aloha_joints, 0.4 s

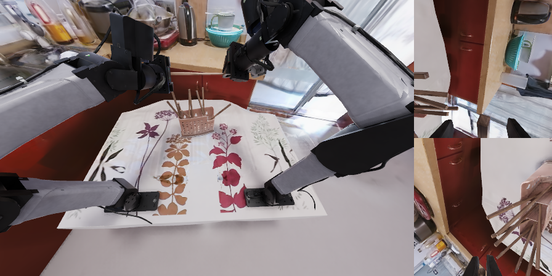R joints 26 91 109 -63 -1 108, 368 -93 347, 61 33 -72, -76 -1 -65, 9. L joints -33 73 75 -28 -19 -104, 367 117 344, 89 -17 -42, 42 0 91, 52. Camera -74 -2 563, 58 -4 -82, -4 -100 3
[-0.573, 1.274, 1.317, -0.496, -0.339, -1.821, 0.57, 0.446, 1.593, 1.907, -1.104, -0.025, 1.892, 0.10]

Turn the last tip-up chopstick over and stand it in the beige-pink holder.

[-0.573, 1.274, 1.317, -0.496, -0.339, -1.821, 0.13, 0.446, 1.590, 1.907, -1.104, -0.025, 1.892, 0.00]
